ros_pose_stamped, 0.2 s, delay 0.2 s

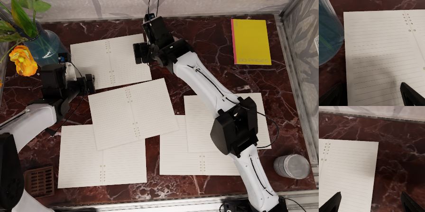R 570 10 65, 55 29 -78, 25 -95 -17, 91. L 487 268 20, 68 -10 -72, -2 -99 12, 89. Camera 154 8 758, 27 -3 -96, -6 -100 2
right_pose: {position: {x: 0.5703, y: 0.0096, z: 0.0655}, orientation: {x: -0.940, y: -0.096, z: -0.304, w: 0.122}}
right_gripper: {position: 0.0914}
left_pose: {position: {x: 0.4874, y: 0.2676, z: 0.0204}, orientation: {x: 0.928, y: 0.011, z: 0.367, w: 0.061}}
left_gripper: {position: 0.0886}

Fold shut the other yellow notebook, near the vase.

right_pose: {position: {x: 0.5612, y: 0.0034, z: 0.0483}, orientation: {x: -0.950, y: -0.090, z: -0.279, w: 0.106}}
left_pose: {position: {x: 0.4905, y: 0.2705, z: 0.0174}, orientation: {x: 0.926, y: 0.015, z: 0.372, w: 0.064}}
left_gripper: {position: 0.0895}
